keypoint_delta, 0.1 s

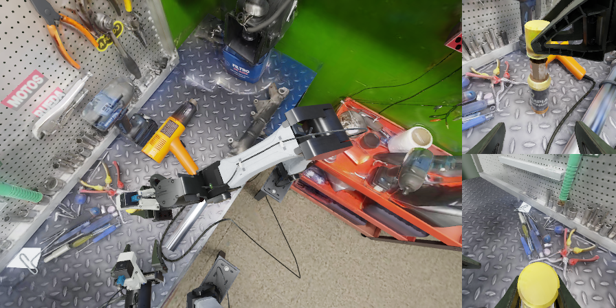R -249 619 37, -92 35 -18, -19 -1 98, 32. L -235 664 -64, -14 35 93, 99 0 15, 72. Camera 804, 0 96 28, 100 0 0

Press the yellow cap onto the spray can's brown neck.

R499509500497504522506504478 L500500500505500501496500499
